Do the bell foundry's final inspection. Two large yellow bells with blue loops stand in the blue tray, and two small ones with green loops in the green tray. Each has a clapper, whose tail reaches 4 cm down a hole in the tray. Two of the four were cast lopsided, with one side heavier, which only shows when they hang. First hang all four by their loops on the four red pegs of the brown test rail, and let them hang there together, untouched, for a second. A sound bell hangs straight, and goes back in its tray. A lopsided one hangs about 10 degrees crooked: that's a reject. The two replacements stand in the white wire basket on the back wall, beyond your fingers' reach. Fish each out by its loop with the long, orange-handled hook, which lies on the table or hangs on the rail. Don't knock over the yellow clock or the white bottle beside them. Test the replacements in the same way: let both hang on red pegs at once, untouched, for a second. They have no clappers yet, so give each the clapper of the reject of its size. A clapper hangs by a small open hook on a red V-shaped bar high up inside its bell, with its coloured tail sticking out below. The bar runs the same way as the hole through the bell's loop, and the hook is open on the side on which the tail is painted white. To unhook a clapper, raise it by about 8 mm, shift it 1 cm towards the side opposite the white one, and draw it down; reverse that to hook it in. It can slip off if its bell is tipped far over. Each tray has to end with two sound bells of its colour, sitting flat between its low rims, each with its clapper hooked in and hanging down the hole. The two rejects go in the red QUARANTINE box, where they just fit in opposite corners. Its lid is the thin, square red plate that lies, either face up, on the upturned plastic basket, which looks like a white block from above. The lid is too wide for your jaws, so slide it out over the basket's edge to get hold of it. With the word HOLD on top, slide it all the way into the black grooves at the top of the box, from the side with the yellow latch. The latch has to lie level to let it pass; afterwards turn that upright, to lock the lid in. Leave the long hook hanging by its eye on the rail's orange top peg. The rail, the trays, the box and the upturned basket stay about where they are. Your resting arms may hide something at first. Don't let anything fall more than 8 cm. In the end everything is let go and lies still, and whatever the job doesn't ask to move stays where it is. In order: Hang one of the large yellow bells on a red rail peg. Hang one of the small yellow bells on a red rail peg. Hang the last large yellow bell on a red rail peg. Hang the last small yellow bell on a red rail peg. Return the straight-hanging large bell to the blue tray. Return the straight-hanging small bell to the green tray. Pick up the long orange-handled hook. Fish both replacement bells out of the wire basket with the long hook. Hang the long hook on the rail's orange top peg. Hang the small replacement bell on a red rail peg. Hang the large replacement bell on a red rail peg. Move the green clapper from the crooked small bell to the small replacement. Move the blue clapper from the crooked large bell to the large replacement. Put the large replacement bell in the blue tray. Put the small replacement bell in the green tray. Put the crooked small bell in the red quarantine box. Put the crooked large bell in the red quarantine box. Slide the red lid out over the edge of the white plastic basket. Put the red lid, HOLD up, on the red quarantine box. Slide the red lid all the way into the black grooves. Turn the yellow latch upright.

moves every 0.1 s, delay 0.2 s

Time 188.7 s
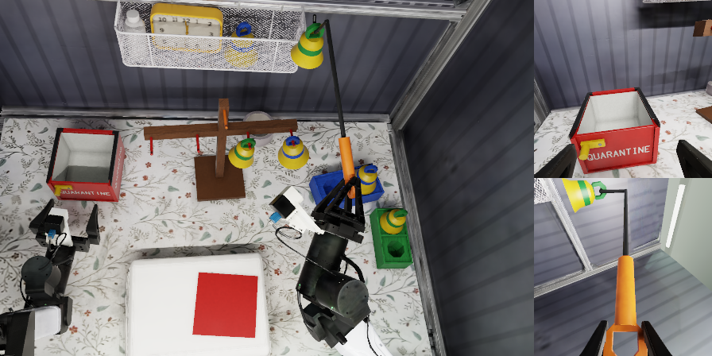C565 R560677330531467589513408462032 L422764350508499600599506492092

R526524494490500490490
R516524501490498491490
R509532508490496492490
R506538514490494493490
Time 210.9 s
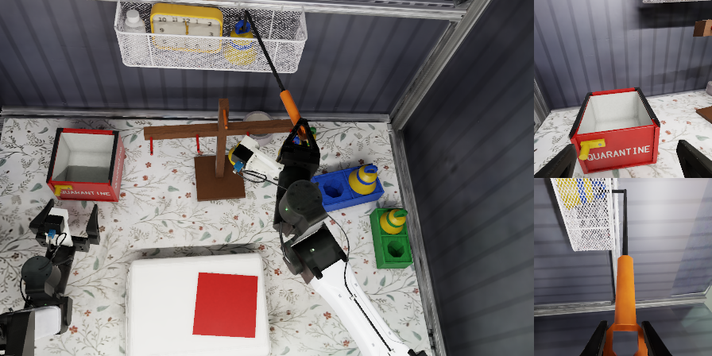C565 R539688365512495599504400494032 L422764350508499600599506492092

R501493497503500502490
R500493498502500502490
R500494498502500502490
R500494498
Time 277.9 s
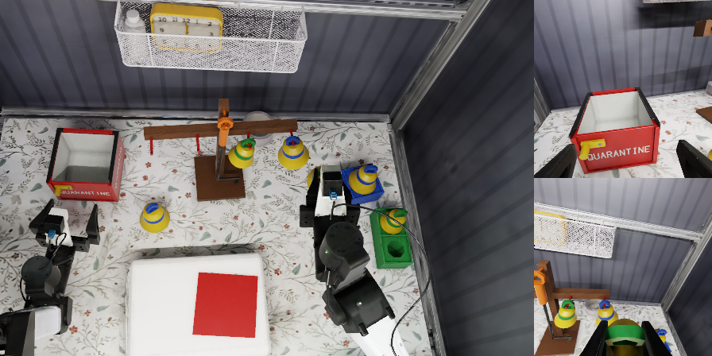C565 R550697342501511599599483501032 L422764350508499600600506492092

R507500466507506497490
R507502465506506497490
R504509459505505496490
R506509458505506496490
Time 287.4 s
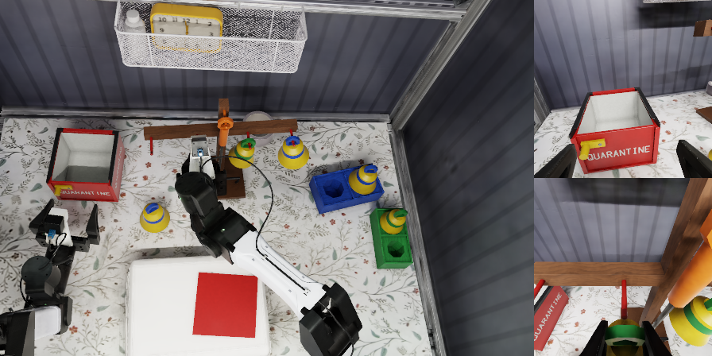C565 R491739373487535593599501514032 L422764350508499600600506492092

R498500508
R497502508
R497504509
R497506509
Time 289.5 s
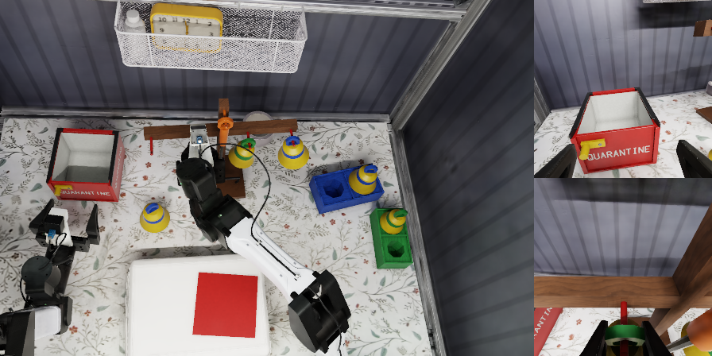C565 R490743382487535593599501514032 L422764350508499600600506492092

R500500500500500500520
R500500500500500500520
R500500500500500500518
hold
R499501498
R499501498
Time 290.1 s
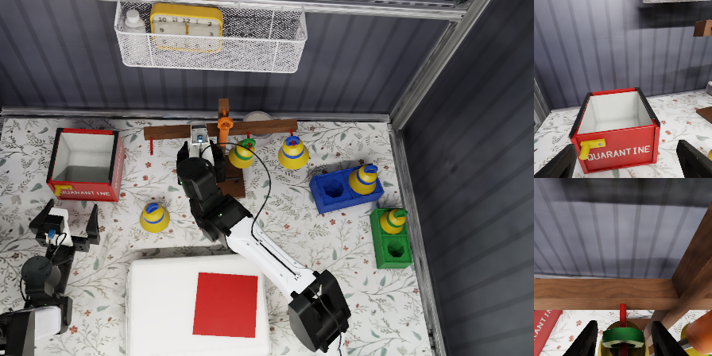C565 R490742382487535593599501514050 L422764350508499600600506492092

R499498487
R500494476500499500500
R503489463
R504479452
R505472462503501503500
R504482465502497502500
R503501466500492500500
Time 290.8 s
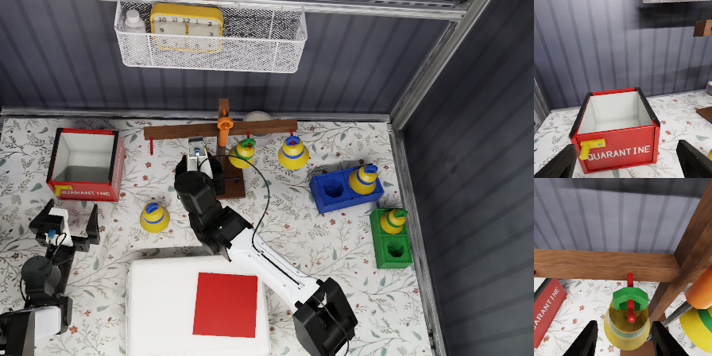C565 R489741371484536592598500517050 L422764350508499600600506492092

R499525471497486498500
R490533477497480498500
R483533483498476499525
R481531485499474500525
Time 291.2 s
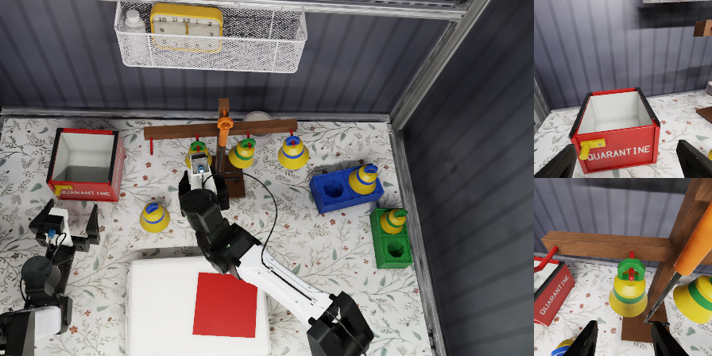C565 R490748363476539589596498526050 L422764350508499600600506492092

R486514489501480502514
R485514489501479502500
R483518488500477501500
R482530486499474500500
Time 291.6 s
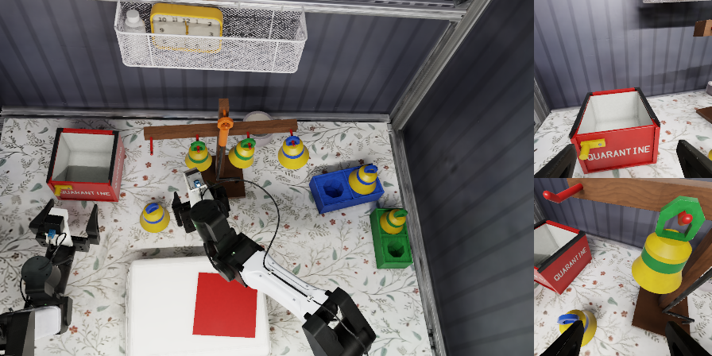C565 R487758361459542581589498545075 L422764350508499600600506492092

R482538486498473498500
R481544486497472498500
R481543485496472497500
R485531486497478498500
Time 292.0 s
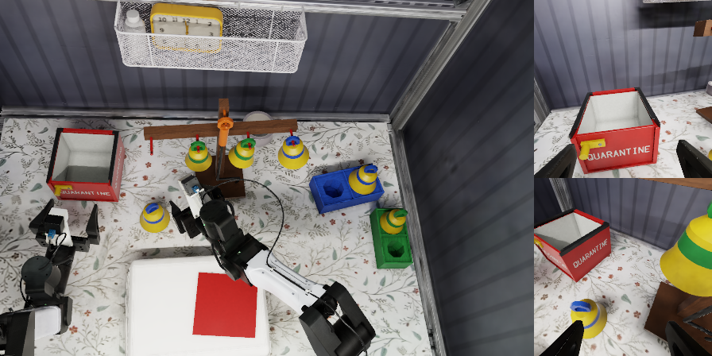C565 R483767359443544569577498564075 L422764350508499600600506492092

R487524486498480499500
R488520487499482500500
R490521488498484500500
R492521489498486499500
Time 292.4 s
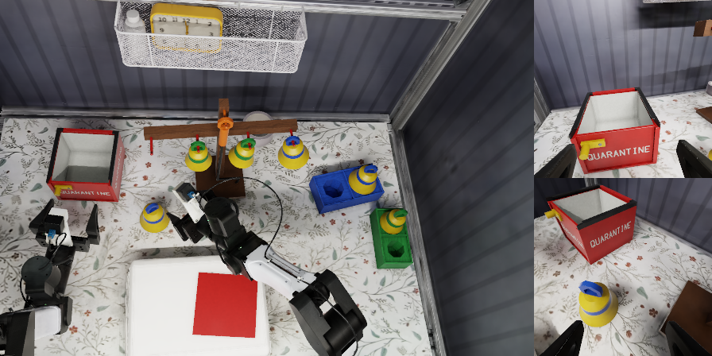C565 R479775357432547556563499578075 L422764350508499600600506492092

R494515490498489499500
R494510492499490500500
R494508493499491500500
R494509494499491500500
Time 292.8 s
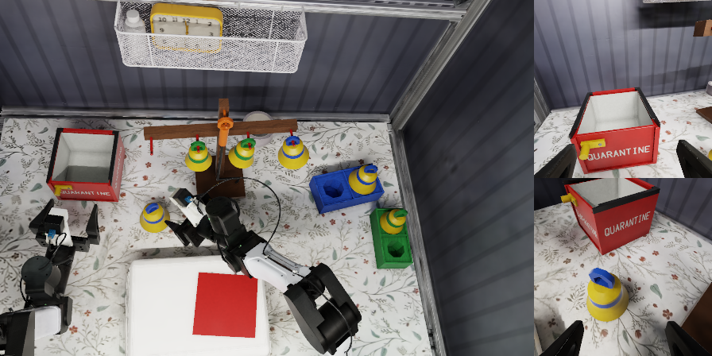C565 R478781355427549548555500584075 L422764350508499600600506492092

R494509494499492500500
R495509494499492500500
R496507494499493500500
R497504495499495500500
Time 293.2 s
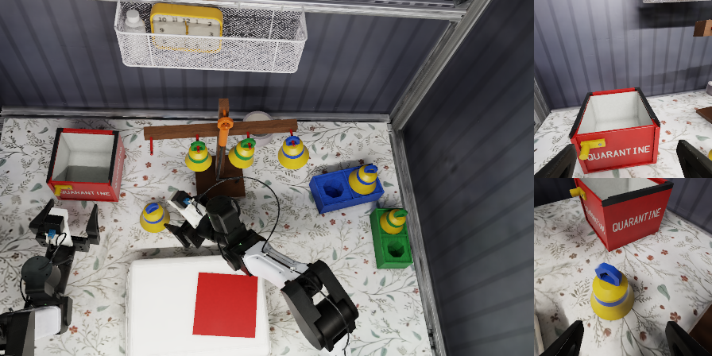C565 R476784354425549543550500587075 L422764350508499600600506492092

R497501496499496500500
R498501496499497500500
R498502496
R499504495
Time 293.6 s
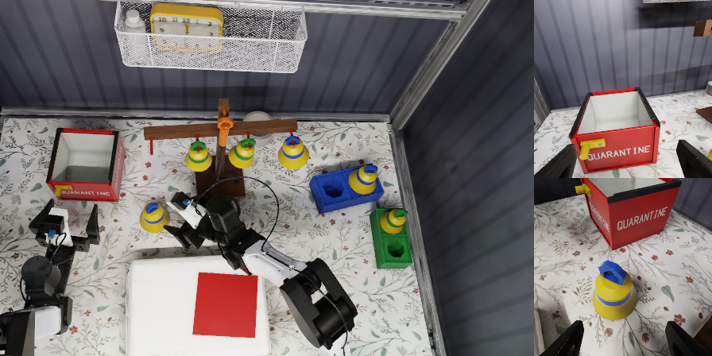C565 R476784354423549542547499588075 L422764350508499600600506492092

R500504496
R500504497
R501504498
R501504499
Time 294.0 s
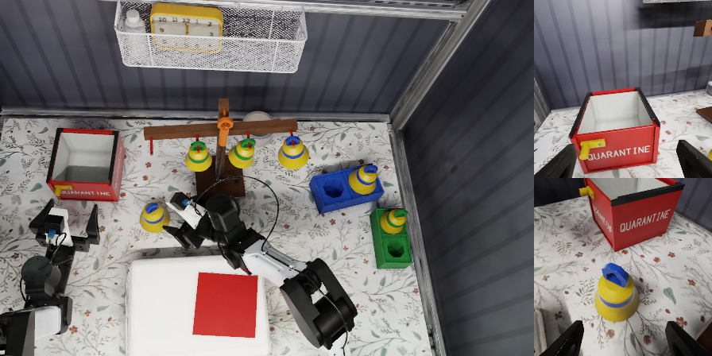C565 R475784354422549540546500589075 L422764350508499600600506492092

R501502499
hold
hold
hold
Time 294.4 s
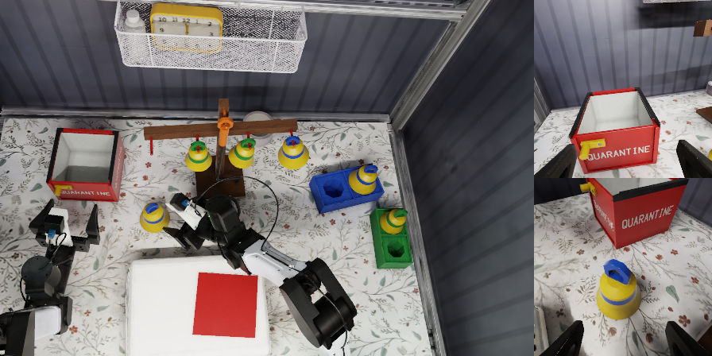C565 R476785353423550539546501589075 L422764350508499600600506492092

R489504501500505501500
R478509501500510501500
R468514508501514501500
R461514513501515502500
R473505515502513502500
R482501521503511503500
R486501523503508503500
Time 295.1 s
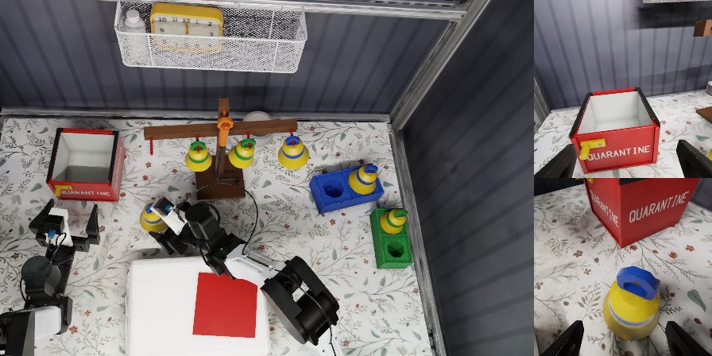C565 R464793353427552544552502585075 L422764350508499600600506492092

R488499520503506503500
R494499513502505502500
R499496506501504502500
R499493505502504502500
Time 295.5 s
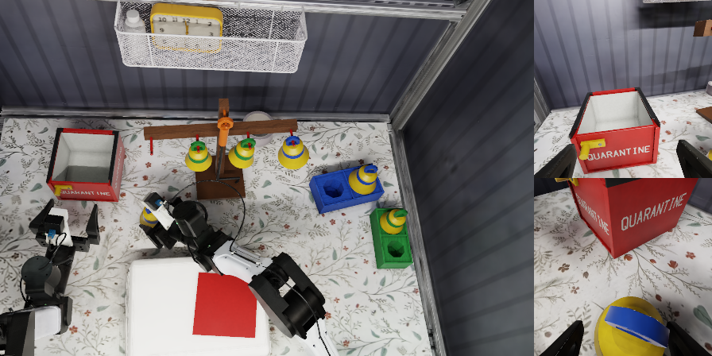C565 R461795357429551548556501583075 L422764350508499600600506492092

R498493504502503502500
R498493505502503502500
R498493504502502502500
R497494503
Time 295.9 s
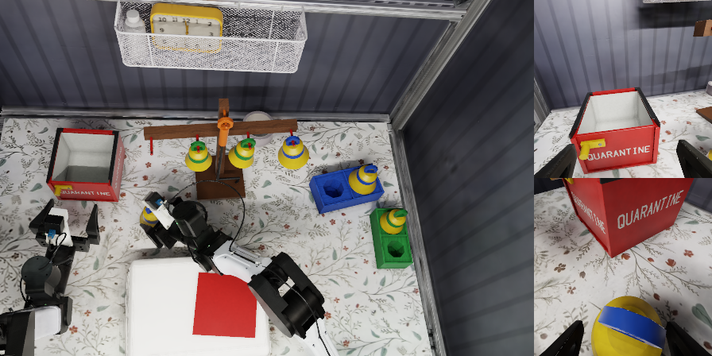C565 R462795358430551549558501582075 L422764350508499600600506492092

R497496501501501501460
R498498500501500500460
R498500499500500500460
R499500499500499500460
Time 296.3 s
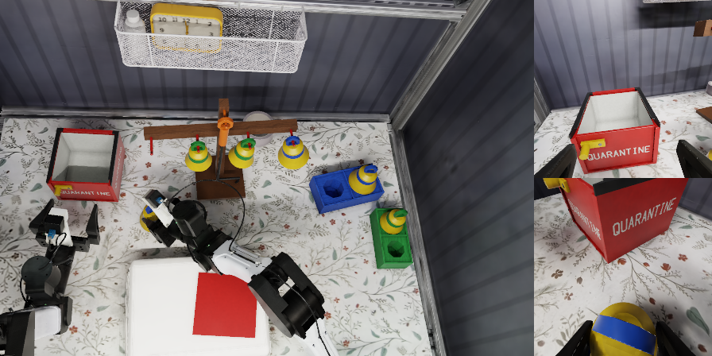C565 R461793359430549551559501581053 L422764350508499600600506492092

R500500499500499500460
R500500499500499500460
R500493499
R500486499
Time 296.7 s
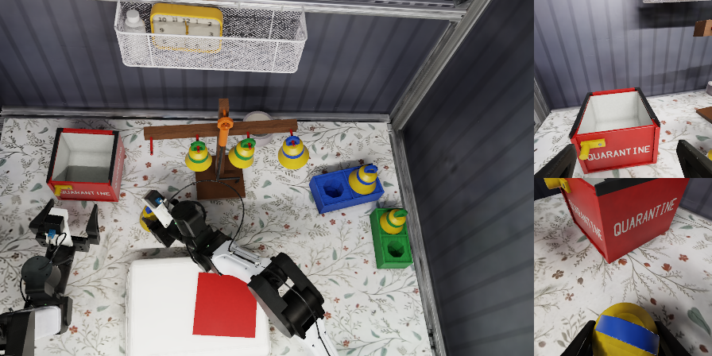C565 R461793359430550551559501581053 L422764350508499600600506492092

R500473500
R500459500500500500490
R500439500500507501490
R499419500502513502490
R498426500503512503490
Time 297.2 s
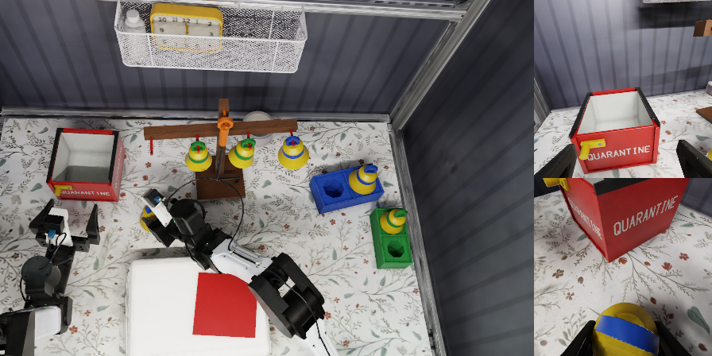C565 R461791359432553550560501580053 L422764350508499600600506492092

R501424503503516503490
R509430506501520501490
R519432514499525500490
R524427519499527500490
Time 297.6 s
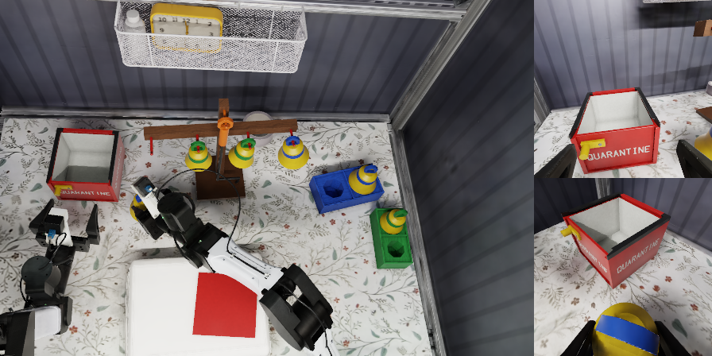C565 R458771359437549560569501572053 L422764350508499600600506492092

R529432521500526501490
R533441521500524500490
R529469512498517499490
R523489506497511497490
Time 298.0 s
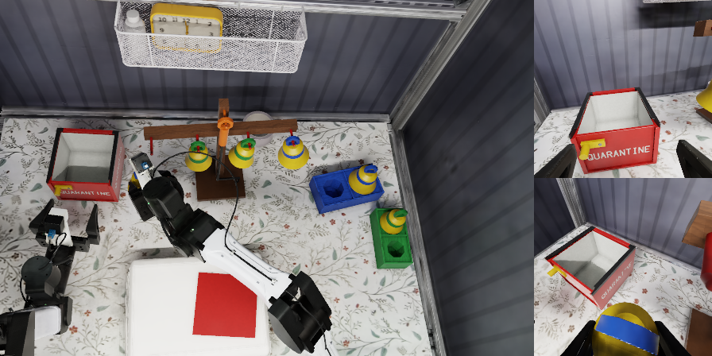C565 R460750366451547573584502555053 L422764350508499600600506492092

R517502502497506496490
R513501501498504497490
R511497503499504499490
R509495503500503500490
